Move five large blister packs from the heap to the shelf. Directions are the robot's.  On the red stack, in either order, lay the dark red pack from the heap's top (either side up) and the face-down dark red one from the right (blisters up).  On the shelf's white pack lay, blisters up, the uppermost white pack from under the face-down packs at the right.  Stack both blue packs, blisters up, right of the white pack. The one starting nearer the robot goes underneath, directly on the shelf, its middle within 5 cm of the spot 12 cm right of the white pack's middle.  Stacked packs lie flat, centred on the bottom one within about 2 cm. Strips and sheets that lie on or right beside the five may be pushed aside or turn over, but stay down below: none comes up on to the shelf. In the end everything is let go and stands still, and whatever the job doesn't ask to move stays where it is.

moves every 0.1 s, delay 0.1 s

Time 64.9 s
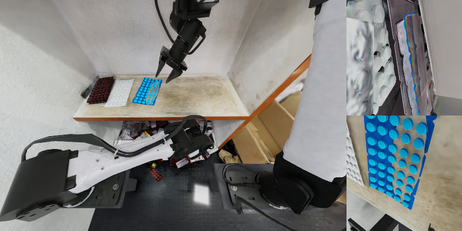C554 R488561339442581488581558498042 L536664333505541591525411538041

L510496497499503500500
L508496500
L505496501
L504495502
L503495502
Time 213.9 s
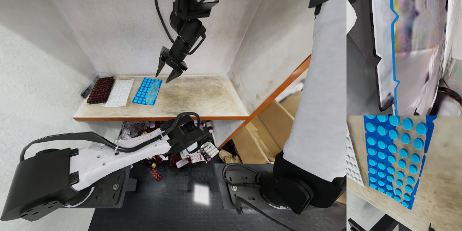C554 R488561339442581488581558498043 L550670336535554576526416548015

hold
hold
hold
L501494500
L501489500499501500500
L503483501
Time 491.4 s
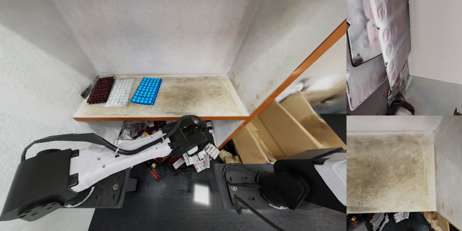C554 R545503322501586551600500497043 L546660339523534591512406532079

L496506498
hold
hold
L500501501500501500500
L499502502
L498502503500502499500
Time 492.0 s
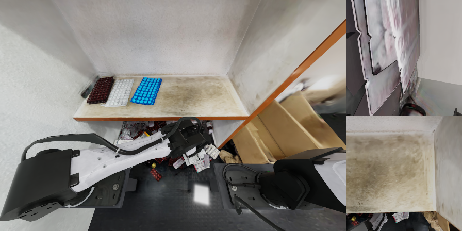C554 R545503322501586551600500497043 L544662338523535591515407532079

L497502504500502498500
L497503502
L497503500
L499503501
L499503503
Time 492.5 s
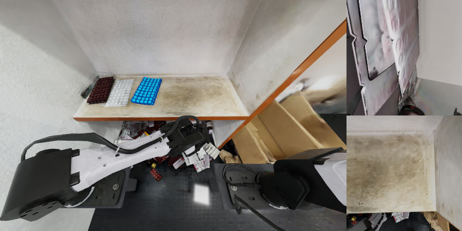C554 R545503322501586551600500497043 L544662340525535590514406532079

L499503505500501498500
L499503505
L499503505
L500503505
L500503505
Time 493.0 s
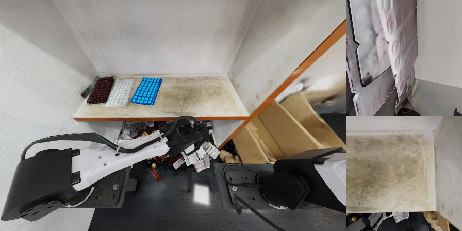C554 R545503322501586551600500497043 L545662342526534590512406532079

L500503505
L498503504
L497503503
L496503503
L496503503
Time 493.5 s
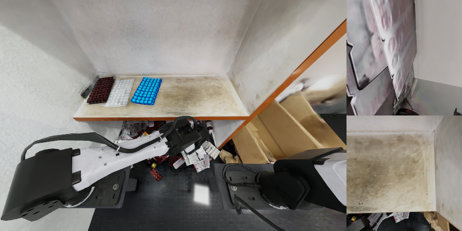C554 R545503322501586551600500497043 L546662343527534590513406532079

L496503503
L496503502
L496503502
L495503502
L495503502
L495503502
L495503502
L495503502
L495503502
L496502500
L496502497500498501500
L496502494
L496502492
L496502492500497501500
L496502492500497502500
L495498493500496502500
L494494494500495501500
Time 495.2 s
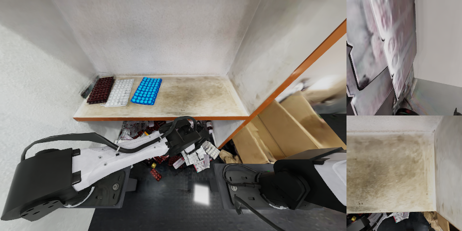C554 R545503322501586551600500497043 L546662343527534590512406532079

L495491494500495501500
L498487495500495501500
L501488495500496500500
L505488496501497499500
L507486500502495499500
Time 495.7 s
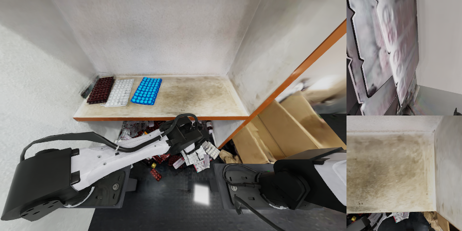C554 R545503322501586551600500497043 L543662342522536591514407534079

L508485504503492499500
L509484504503493499500
L509485505503493497500
L508486506503492497500
L508487506504492496500
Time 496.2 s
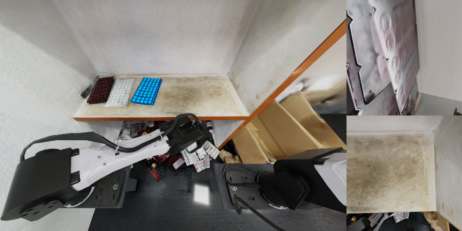C554 R545503322501586551600500497043 L543662344515538591516408535079

L506488506505492495500
L504490507505491496500
L502491509504491496500
L501491509503493495500
L498491509503494495500
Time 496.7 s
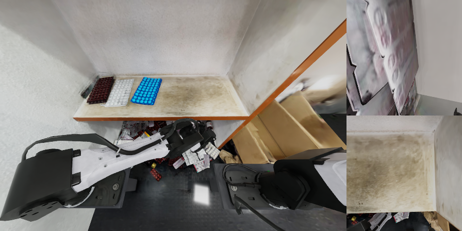C554 R545503322501586551600500497043 L545662344510536593515408535079

L497491509503495496500
L497491509503495496500
L497491508503495496500
L497491509503495496500
L497491509503495496500
L497491509503495496500
